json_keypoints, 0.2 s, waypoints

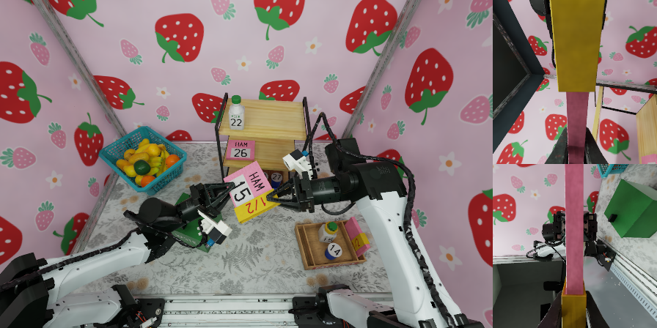R 190 -121 367, 1 96 -29, 14 -29 -95, 17. L 238 -22 343, 34 -88 32, 15 -28 -95, 12. Camera -52 -59 791, 63 0 -77, -1 -100 0
{"right": {"points": [189.2, -235.6, 402.0, 187.5, -115.5, 384.4, 192.9, -126.2, 349.4]}, "left": {"points": [196.8, 84.1, 305.3, 240.3, -26.5, 328.2, 235.5, -17.5, 358.6]}}

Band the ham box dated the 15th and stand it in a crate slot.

{"right": {"points": [188.6, -234.8, 401.8, 187.8, -117.3, 375.5, 190.7, -123.2, 356.6]}, "left": {"points": [190.1, 81.5, 302.9, 226.5, -29.5, 332.1, 223.5, -23.7, 351.0]}}
